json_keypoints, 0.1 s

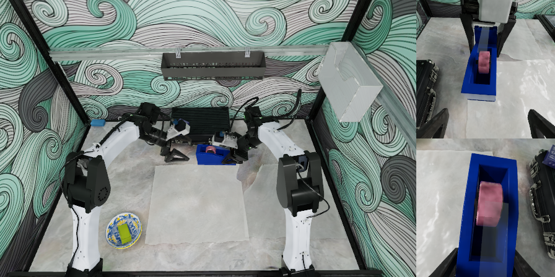R 423 -117 138, 7 65 -75, 100 -3 7, 56. L 424 29 181, -5 -85 -52, -100 4 3, 92. Camera -131 -61 896, 65 1 -76, 0 -100 -1
{"right": {"points": [414.3, -195.6, 228.8, 384.9, -116.1, 135.8, 460.7, -118.1, 141.2]}, "left": {"points": [430.4, 131.0, 244.2, 368.5, 31.1, 183.2, 480.5, 26.8, 179.6]}}

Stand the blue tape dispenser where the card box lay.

{"right": {"points": [412.5, -192.9, 230.3, 399.1, -105.7, 147.1, 434.5, -105.9, 148.7]}, "left": {"points": [447.2, 112.4, 214.9, 376.9, 13.6, 161.1, 489.0, 0.2, 157.9]}}
